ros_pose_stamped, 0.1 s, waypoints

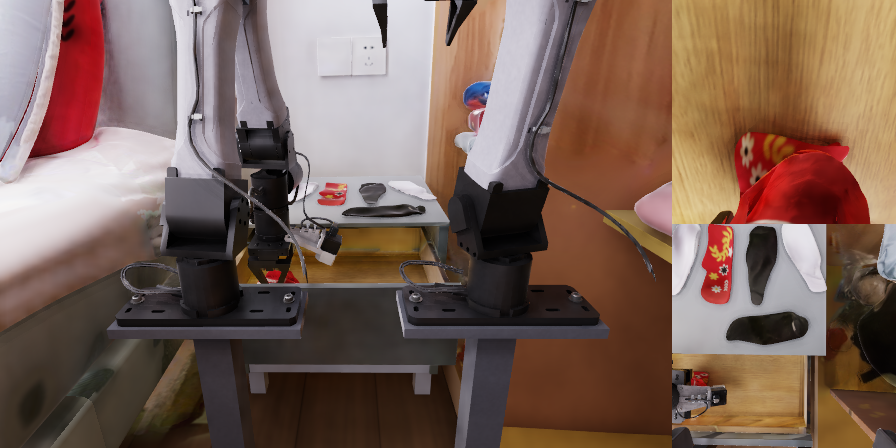R 276 -101 634, 47 0 -88, 1 -100 0, 92. L 228 131 247, 2 1 -100, -100 1 -2, 56. Camera -409 -1 594, 93 4 -35, 3 -100 -3
right_pose: {position: {x: 0.2761, y: -0.1015, z: 0.6345}, orientation: {x: -0.970, y: -0.004, z: -0.242, w: 0.001}}
right_gripper: {position: 0.0920}
left_pose: {position: {x: 0.2277, y: 0.1313, z: 0.2467}, orientation: {x: -0.705, y: 0.709, z: -0.003, w: 0.008}}
left_gripper: {position: 0.0556}

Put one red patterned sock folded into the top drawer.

right_pose: {position: {x: 0.2761, y: -0.1016, z: 0.6345}, orientation: {x: -0.970, y: -0.003, z: -0.242, w: 0.001}}
left_pose: {position: {x: 0.2215, y: 0.1379, z: 0.2291}, orientation: {x: -0.702, y: 0.712, z: 0.007, w: 0.000}}
left_gripper: {position: 0.0501}
